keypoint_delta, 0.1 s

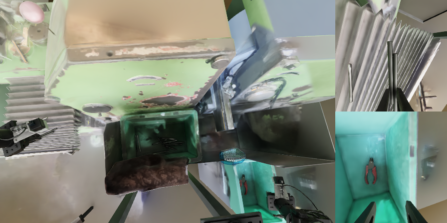R 557 783 -255, 29 94 17, 95 -30 1, 45. L -464 605 12, 21 98 6, 46 -4 -89, 11. Camera 859, 5 98 19, 100 -5 0

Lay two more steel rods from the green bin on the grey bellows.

R502500500496502500505498501 L463524512494501526505497506
